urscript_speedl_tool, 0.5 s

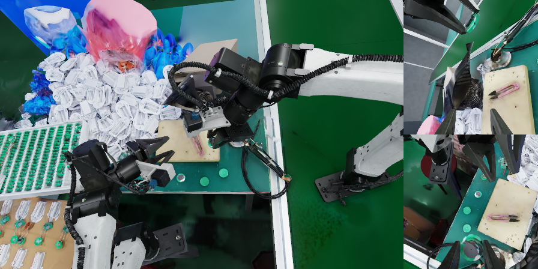R -52 525 255, -57 80 -20, -37 -3 93, 27. L -177 556 260, 74 29 61, 9 85 -52, 40. Camera 755, -14 88 46, 99 15 0

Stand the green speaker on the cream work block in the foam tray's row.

speedl(in_tool([0.002, 0.001, 0.000, 0.01, -0.01, 0.00]), a=5) # right
rq_move(195) # right
speedl(in_tool([0.088, -0.010, 0.074, 0.22, 0.43, 0.91]), a=5) # left
rq_move(145) # left
